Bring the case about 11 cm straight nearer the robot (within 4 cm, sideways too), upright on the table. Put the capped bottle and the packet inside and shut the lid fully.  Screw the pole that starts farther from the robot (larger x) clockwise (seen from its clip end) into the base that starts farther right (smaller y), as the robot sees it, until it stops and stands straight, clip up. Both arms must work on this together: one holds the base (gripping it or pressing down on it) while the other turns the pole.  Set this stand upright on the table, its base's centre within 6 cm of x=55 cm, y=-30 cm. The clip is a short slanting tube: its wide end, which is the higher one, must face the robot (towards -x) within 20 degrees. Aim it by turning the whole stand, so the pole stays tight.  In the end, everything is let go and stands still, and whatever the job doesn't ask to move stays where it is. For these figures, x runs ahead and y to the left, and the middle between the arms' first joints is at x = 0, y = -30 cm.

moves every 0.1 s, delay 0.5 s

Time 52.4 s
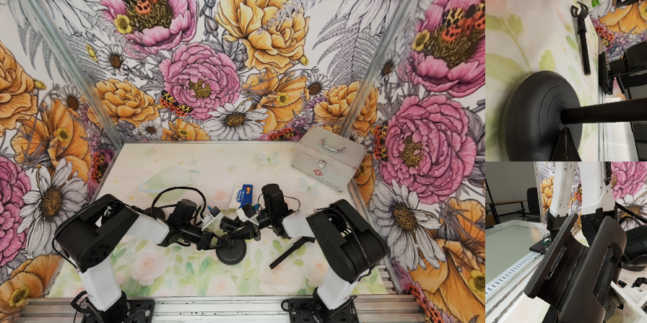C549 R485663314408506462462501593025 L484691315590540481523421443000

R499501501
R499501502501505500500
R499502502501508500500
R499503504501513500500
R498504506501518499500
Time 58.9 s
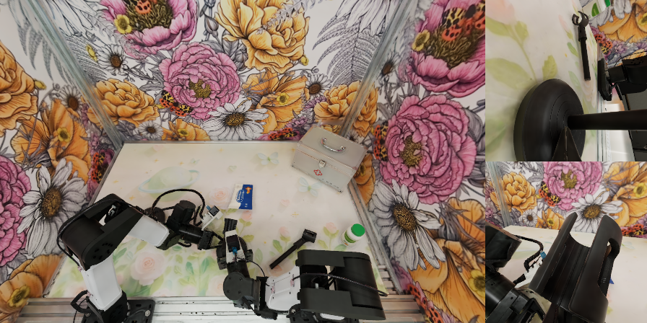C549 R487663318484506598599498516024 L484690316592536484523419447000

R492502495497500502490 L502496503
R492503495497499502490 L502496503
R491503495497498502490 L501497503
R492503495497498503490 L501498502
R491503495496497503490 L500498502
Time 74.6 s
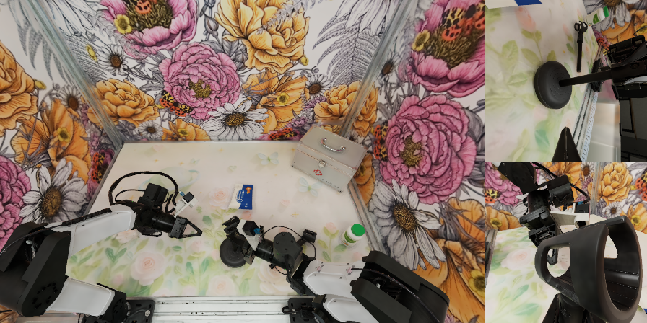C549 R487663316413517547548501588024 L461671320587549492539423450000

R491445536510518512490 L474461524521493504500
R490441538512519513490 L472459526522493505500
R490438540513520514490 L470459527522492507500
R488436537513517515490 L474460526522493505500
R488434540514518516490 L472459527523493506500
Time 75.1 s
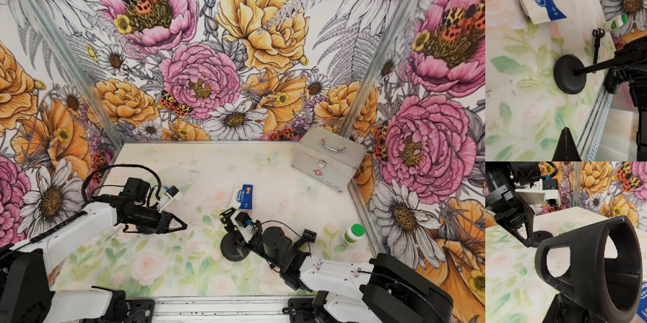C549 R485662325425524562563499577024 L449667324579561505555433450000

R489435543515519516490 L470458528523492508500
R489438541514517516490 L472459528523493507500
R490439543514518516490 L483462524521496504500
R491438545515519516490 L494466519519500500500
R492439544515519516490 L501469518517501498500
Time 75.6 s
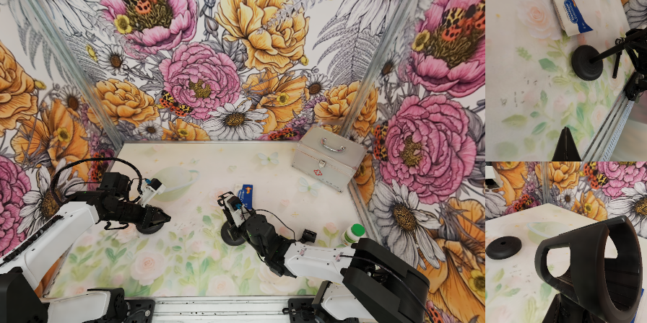C549 R484660338442527577579494561024 L436662328568571519569447451000

R494441546515520516490 L502468518517501497500
R496443547515521516490 L503467519518501496500
R495444544515519516490 L503467519518501496500
R496446545515520515490 L503469518517501496500
R497447546515521515490 L504477515513502496500
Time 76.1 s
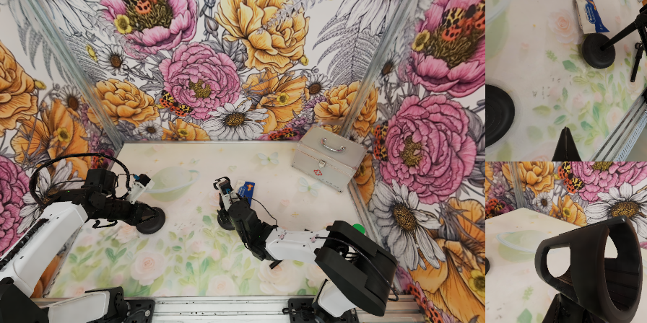C549 R480658353460526588589489543024 L429660331560576527577456454000

R497448542515519515490 L504487510508502496500
R499451543514520514490 L503495506504501498500
R500454544514521514490 L501499503
R499455539514519514490
R501459539514520513490
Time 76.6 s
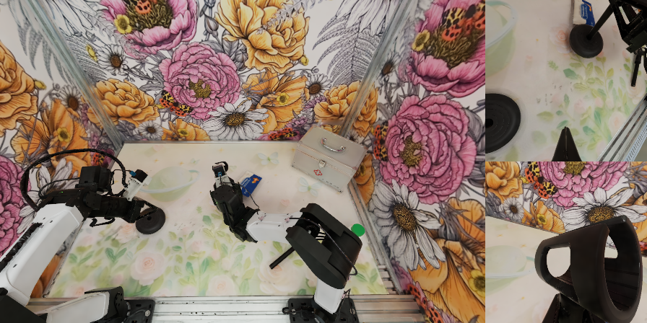C549 R478656370481522596597487522024 L429653334560571535576461449000

R503463539514522512490 L500502499
R502462534514519512490 L500502499
R505468532514520512490 L500502499
R508471527514520512490 L500502499
R506471527514519512490 L500502499
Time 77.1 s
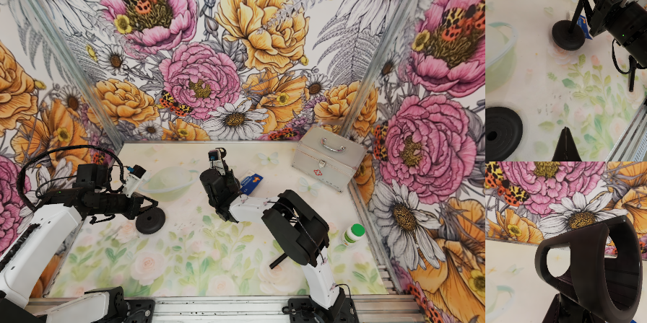C549 R478656386503519598599485499024 L430651336562568538575462446000

R506469518513514512490 L500502499
R507469513513512511490 L500502499
R506471511512511511490 L500502499
R505474512512511511490 L500502499
R504476511512510511490 L500502499
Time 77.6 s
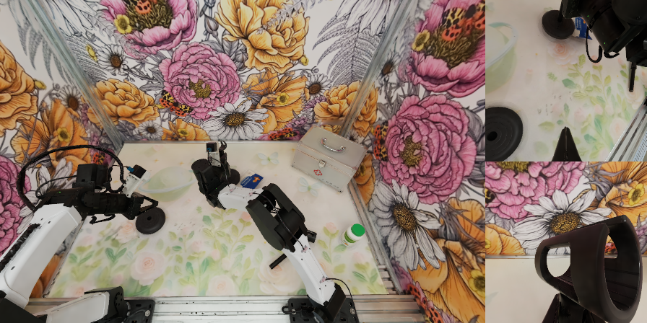C549 R478660399525515596596485477024 L430651336562568538575462446000

R504476509512509511490 L499502499
R503478509511508510490 L499502499
R503478508511508510490 L499502499
R503479509511507510490
R503478507510506510490
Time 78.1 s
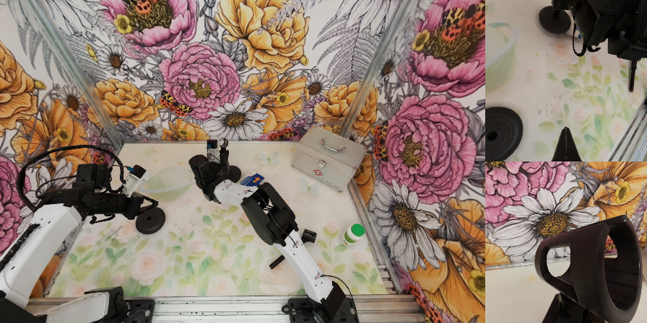C549 R480661403536512592593485466024 L430651336562568538575462446000

R502478505510505509490
R501477504509503508490
R500477503509503508490
R500477503509502508490
R500477503509502508490
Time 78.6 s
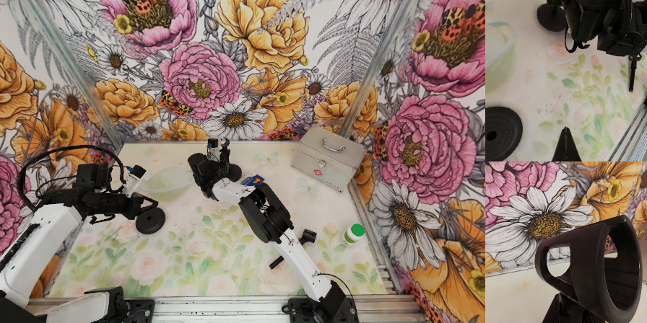C549 R481662406542511590590487459024 L430652336562569538575461446000

R499478502508502507490
R499478502508501507490
R498480501508501507490
R498484500506500506490
R499487500505500504490
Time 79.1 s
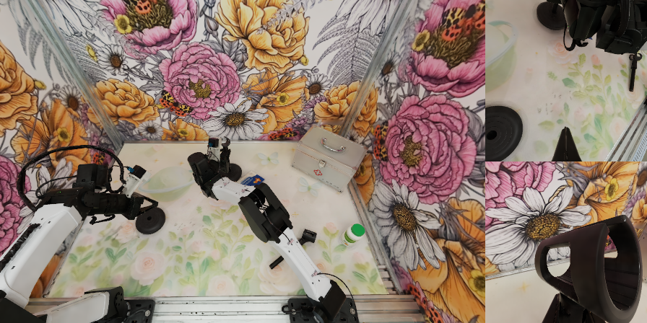C549 R482662406544511589590488457024 L429652336562569538575462446000

R498490500503500503490
R498493500
R499495500
R499498499
hold
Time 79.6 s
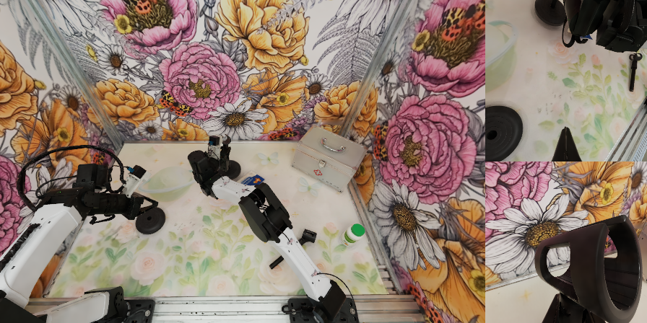C549 R482659407545508589589495455024 L429652336562569538575462446000

hold
R499508499499499500505
R499516499
R500520499
R500524499
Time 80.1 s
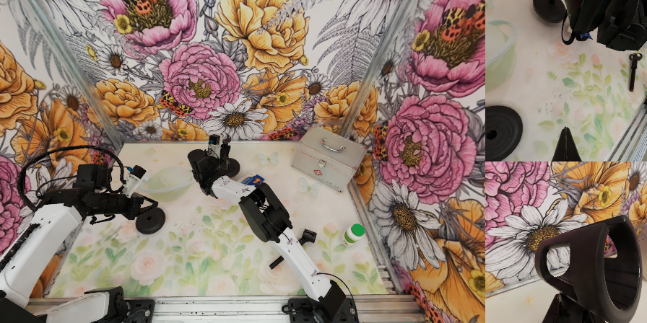C549 R482657407545507589589497455024 L429652336562569538575462446000

R500524499499503499500
R500523499498507498500
R500522500498511498500
R501518499497513498500
R503515497497514497500
R504516495496514496500
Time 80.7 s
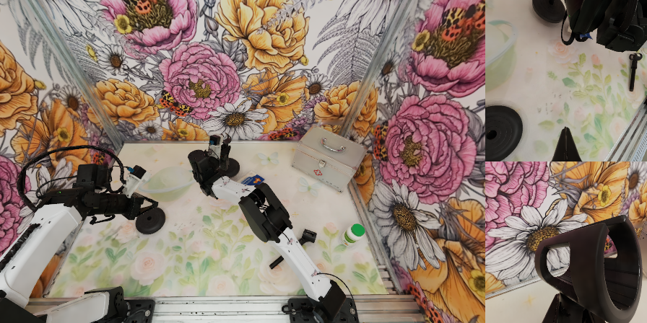C549 R482658407545506589589499455025 L429652336562569537575462446000

R503519494495511495500
R503523493494507494500
R503526492492503492534
R501524493493502492534
R500522494494501493520
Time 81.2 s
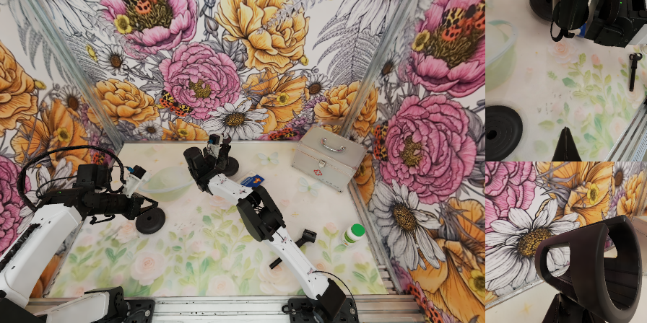C549 R482657409558505581581504442025 L429652335562569537575462446000

R499523495493500493500
R498522496493500494500
R499519497494499495500
R495515493496497496500
R491509489498494498500
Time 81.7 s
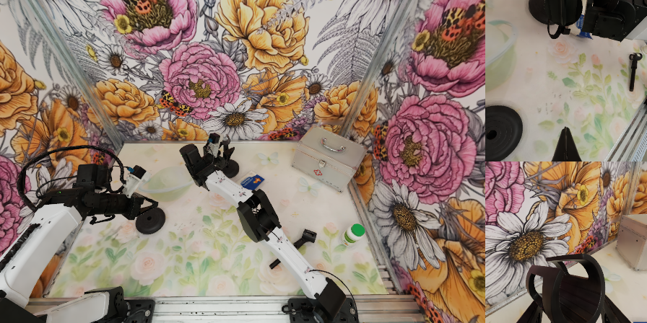C549 R484657408563505578578505437057 L429652335562569537575462446000

R486496482500491500500
R480470479505488506500
R478452479509487511500
R478448479510486513500
R499457484505489505500
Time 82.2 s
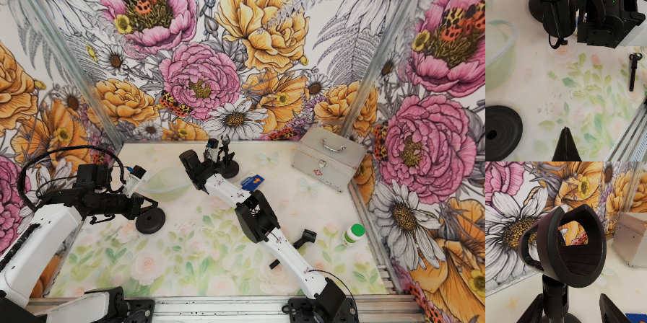C549 R483671405562507578578490438057 L429652335562569537575462446000

R519468489500491497500
R524473496499494495500
R530472501498495493500
R535470503498495492500
R533470502498495492500
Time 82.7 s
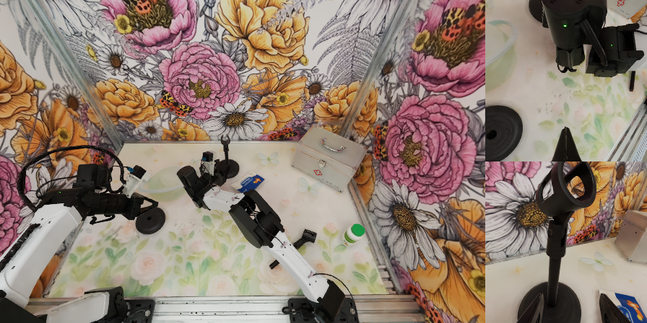C549 R478669393551508585585487450057 L429652335562569537575462446000

R534469503498495492508
R534470503497494491508
R531472502498494491500
R533473504498495490506
R535473505497494489506
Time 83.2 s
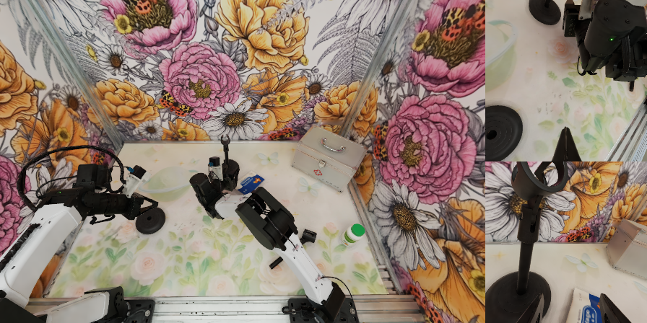C549 R492671388549509587583466456057 L429652335562569537575462446000

R531475504498494490500
R534473504498494490506
R534473505498494489506
R531475504498494490500
R534475505498494489506
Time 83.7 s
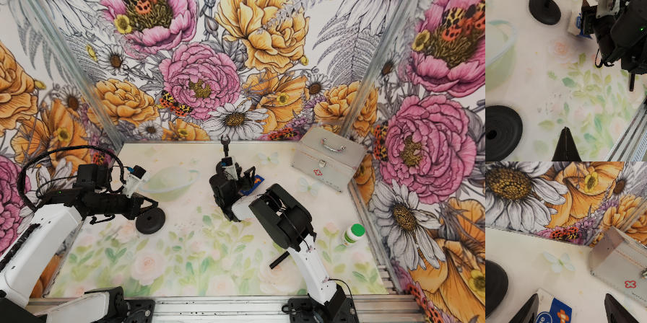C549 R506670387548510587577447464070 L429652335562569537575462446000

R535475505498493488506
R532476504498493488500
R533475505498493488506
R533475505498493487505
R530475504499493488500
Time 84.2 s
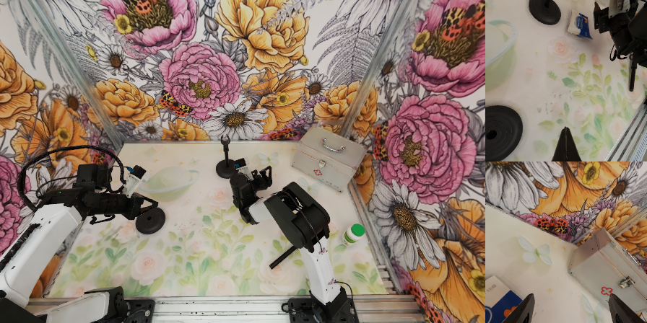C549 R522670386548512587566430473078 L429652335562569537575462446000

R532476505499493487506
R533476505499492486506
R530476504499492487500
R533475504499492486505
R533474505499492485505
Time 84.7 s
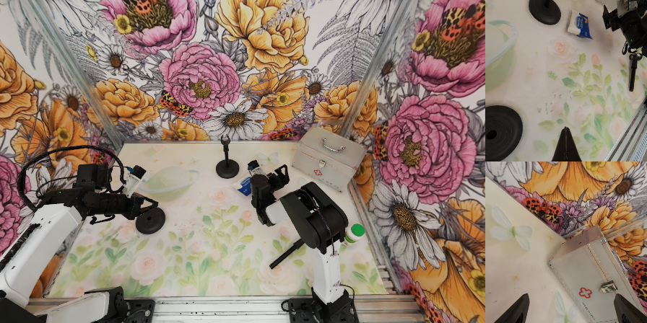C549 R539670384548514587551415486086 L429652335562569537575461446000

R529475505500492486500
R531476504500492485500
R529476504500491485500
R529475504500492486500
R518473505503493490500
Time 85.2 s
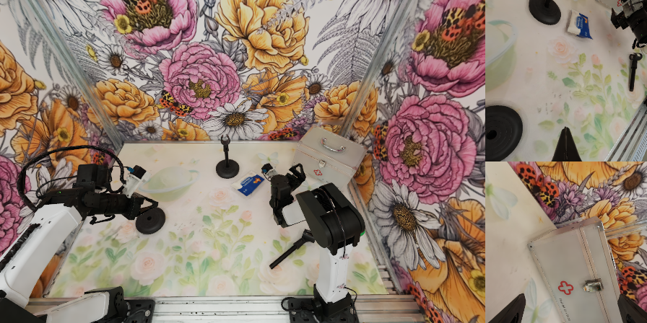C549 R555671383547517586535406499096 L429652335562569537575461446000

R512472505504493491500
R510474505504493492500
R511475504504493492500
R513475503505495493500
R511475503505495494500
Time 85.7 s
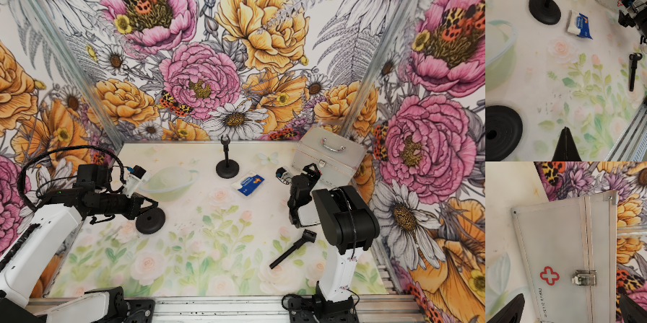C549 R570672383548519586519402510096 L429652335562569537575461446000

R507475504506495494500
R507474504506495495500
R507474503506495495500
R508475503506496495500
R505475503507496496500
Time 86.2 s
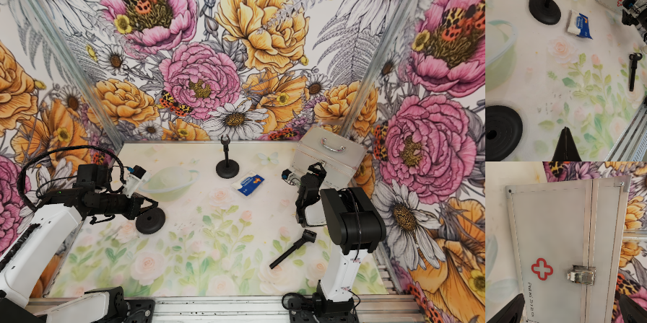C549 R574672383546520587511402516096 L429652335562569537575461446000

R502475503507496497500
R500475503508496498500
R500475503508497499500
R500475502508497499500
R500475503509497499500
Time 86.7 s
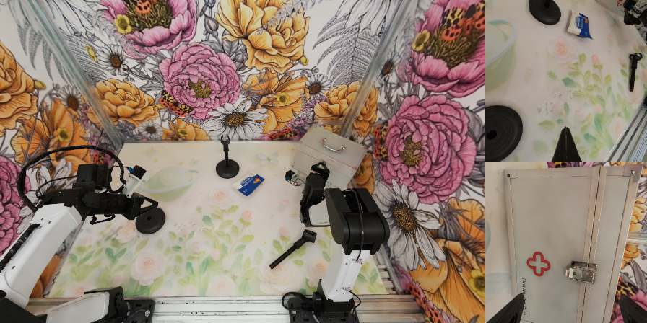C549 R578672383546520587506402519096 L429652335562569537575461446000

R500477502508498499500
R500485502506499499500
R499493501
hold
hold
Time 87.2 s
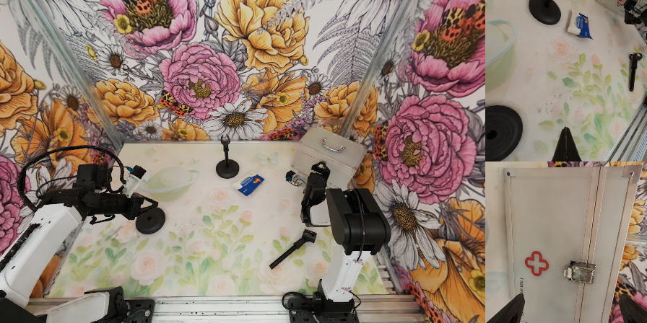C549 R578669383544517588505402517096 L429652335562569537575461446000

R500502500
R500502500
R500503500
R500502500
R500503500
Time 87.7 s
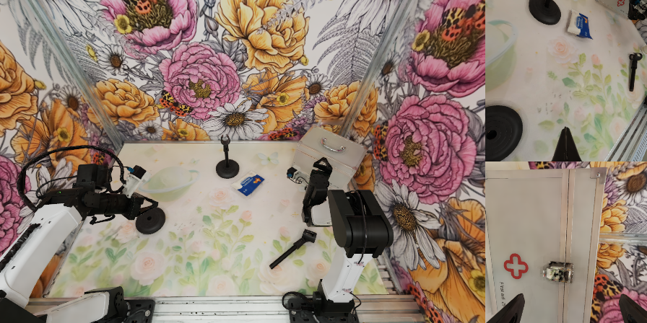C549 R578665384543512589504401511096 L429652335562569537575461446000

R500502500
R500502500
R500502500
R505502511
R510501521
R515501529499501500500
R516503531
R513507526497501500500
R511509521496500500500
R508509514496500500500
R506509509497500500500
R504509506
R504509505
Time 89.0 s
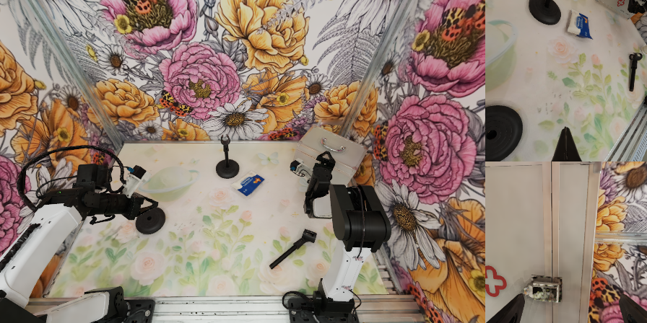C549 R583663392545510589504400509096 L429652335562569537575461446000

R504504505
R504498504
R503495503
R502493502
R502490501
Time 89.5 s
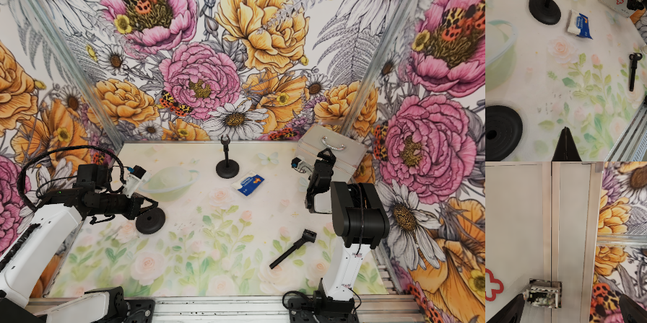C549 R584663394544511589504401510096 L429652335562569537575461446000

R501484500
R500479500
R500476501503500500500
R498478499503500500500
R497481498
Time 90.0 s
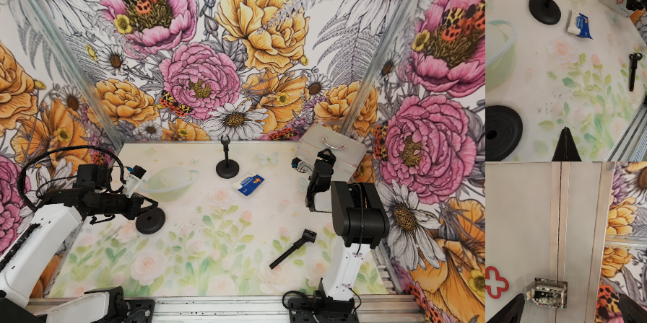C549 R584665395544515588504401514096 L429652335562569537575461446000

R496482496
R495484495
R496487495
R498491495
R498495496
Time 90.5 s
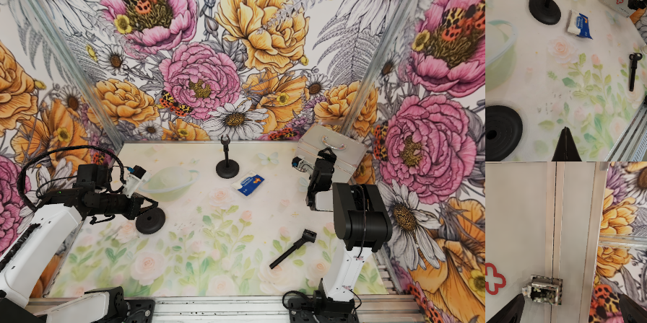C549 R584662394544515588504401515096 L429652335562569537575461446000

R498495496
R498495496
R498495496
R498495497
R498496498
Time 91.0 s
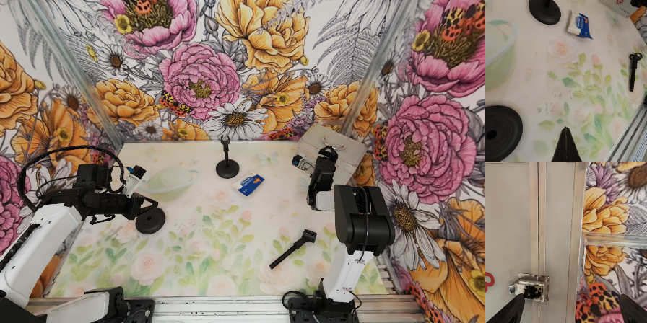C549 R584659394544513589504401513096 L429652335562569537575461446000

R498498499
hold
hold
hold
hold
hold
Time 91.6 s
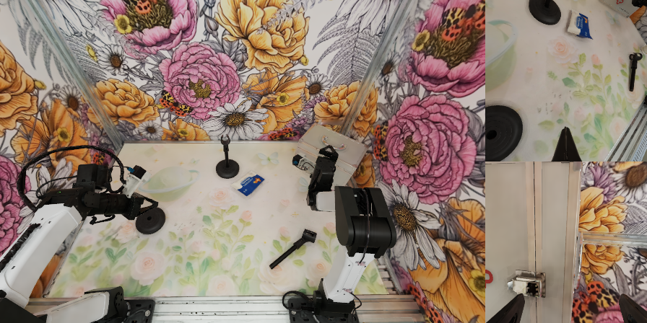C549 R584658393545513588504401512096 L429652335562569537575461446000

R498505499
R495510498500499500500
R496509499
R497509501
R500510503
R500513503
R501518504
R501519504
R501518504
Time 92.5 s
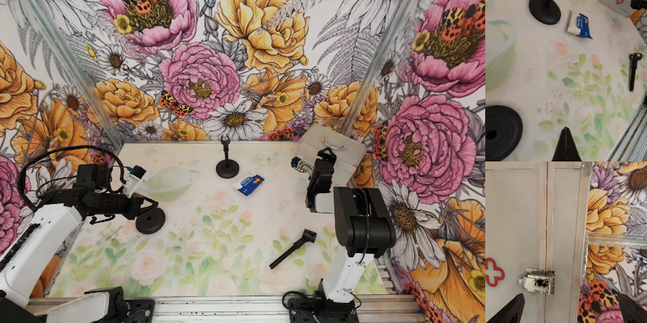C549 R582660392544514589504401513096 L429652335562569537575461446000

R502517504
R502513503
R502511502
R501508502
R502509502
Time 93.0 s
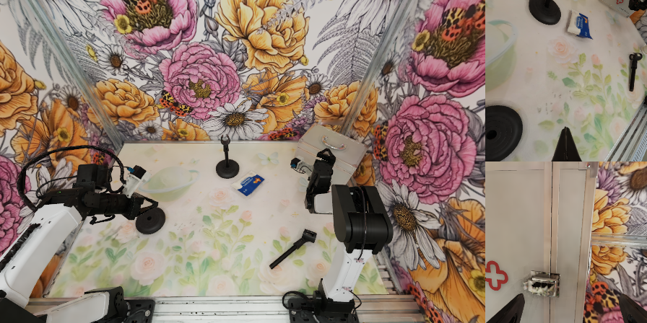C549 R582662393544513589504401513096 L429652335562569537575461446000

R502510502
R502510502
R501509502
R501504501
hold
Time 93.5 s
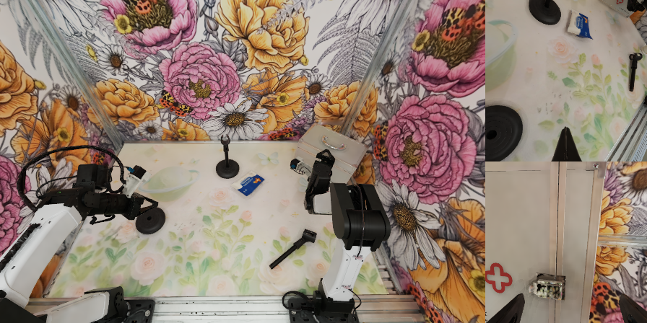C549 R582663393544512589504401512096 L429652335562569537575461446000

hold
hold
hold
hold
R503500505
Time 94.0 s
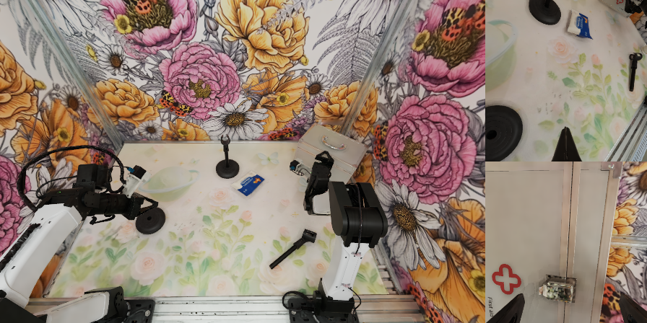C549 R582666393544513589504401513096 L429652335562569537575461446000

R507500510500502500500
R509499513
R510497513
R508498508
R505500505
R503502503
R503501503
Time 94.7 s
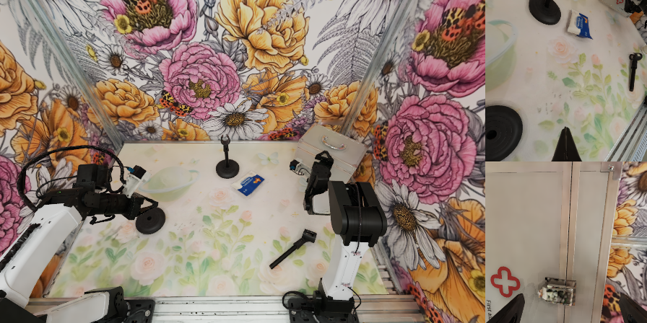C549 R583666395544513589504401512096 L429652335562569537575461446000

R503495503
R503491503
R502488502
R501484500
R500479499
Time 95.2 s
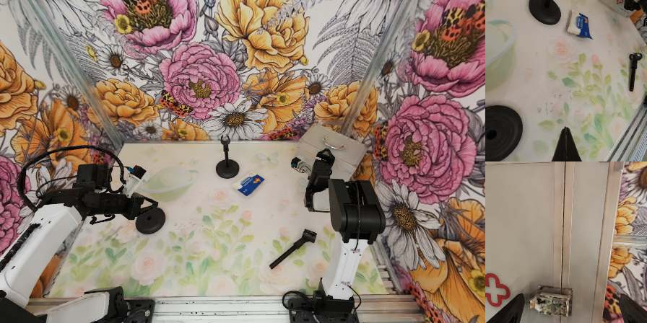C549 R584666396545512588504401511096 L429652335562569537575461446000

R500474499
R499472499503500500500
R498474499503500500500
R496477497
R496479496
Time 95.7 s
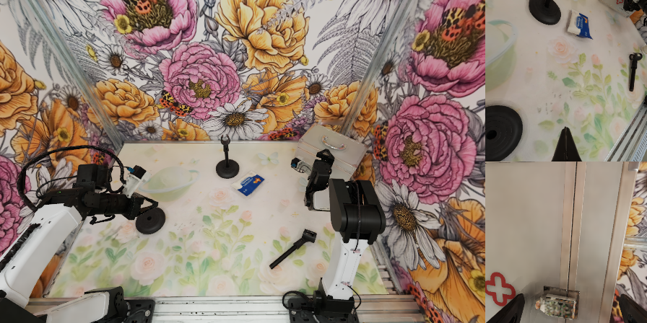C549 R585667397545516588504401515096 L429652335562569537575461446000

R496480494
R496480493503501500500
R496480493504501500500
R496481495504501500500
R497481496504501500500
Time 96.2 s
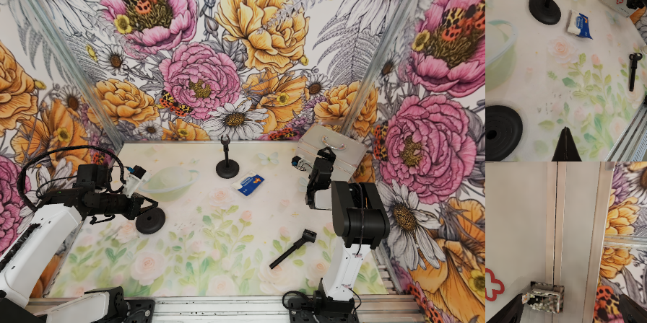C549 R584663396545515588504401515096 L429652335562569537575461446000

R497481496504501500500
R498481496504501500500
R498481496504501500500
R498483497505501500500
R499491498503500500500
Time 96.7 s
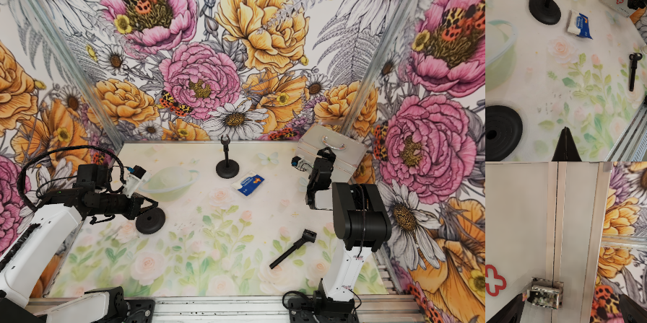C549 R584663395545517588505401516096 L429652335562569537575461446000

R500501499
R501506499
R501505500
R501504500
R501504500
R500504500
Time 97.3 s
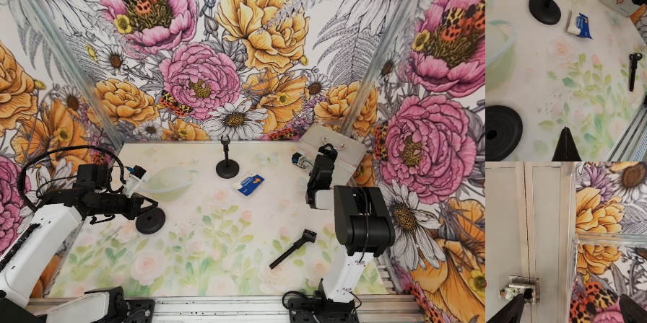C549 R583657394546512588504401511096 L429652335562569537575461446000

R500503501
R500503501
R500502501
R500502501
R496505496501500499500
R493508491503499498500
R493514489506499497500
R493517492508499495500
R494517496510499494500
R495513497513500493500
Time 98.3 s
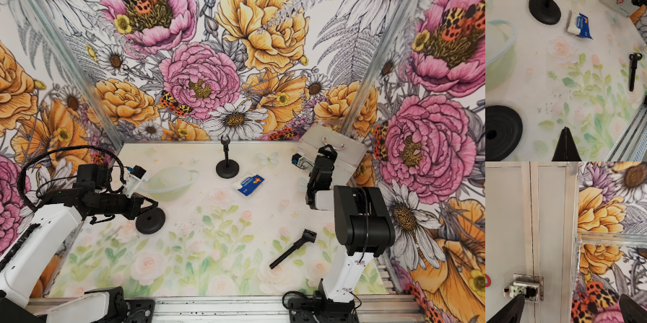C549 R583658394546512588504401511096 L429652335562569537575461446000

R499502502512500494500
R503493506509500496500
R506486509507501497500
R508485512506501498500
R508490514504500498500
